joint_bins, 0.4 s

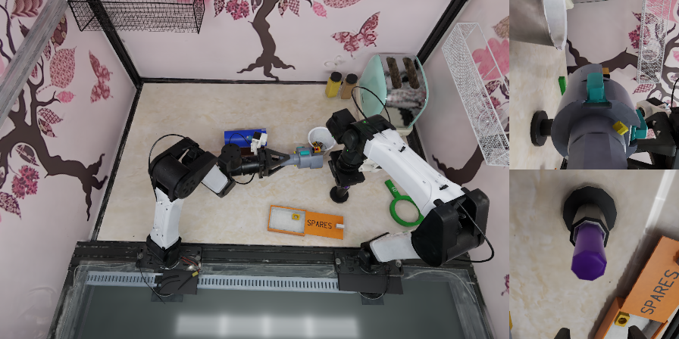R joints 26 82 69 -78 0 101, 214 -207 150, -1 -1 -100, -98 -22 2, 34. L joints -35 120 40 79 43 -87, 297 -51 116, 19 -98 -3, -5 -4 100, 34. Camera -130 20 875, 46 3 -89, 3 -100 -2

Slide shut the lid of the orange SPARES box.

174 123 112 140 129 118 93 128 128 128 128 128 128 0
